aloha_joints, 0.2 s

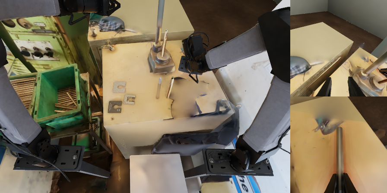R joints 22 110 52 8 25 26, 425 -212 16, 68 -17 -71, -24 -97 0, 13. L joints -10 109 85 0 32 1, 528 125 236, 66 -66 -36, -64 -75 19, 30. Camera -77 -5 535, 53 1 -85, 2 -100 1
[-0.181, 1.900, 1.484, 0.003, 0.556, 0.023, 0.32, 0.377, 1.918, 0.900, 0.140, 0.428, 0.455, 0.14]

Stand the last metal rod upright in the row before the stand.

[-0.181, 1.901, 1.484, 0.003, 0.556, 0.023, 0.33, 0.377, 1.846, 0.935, 0.036, 0.429, 0.456, 0.00]
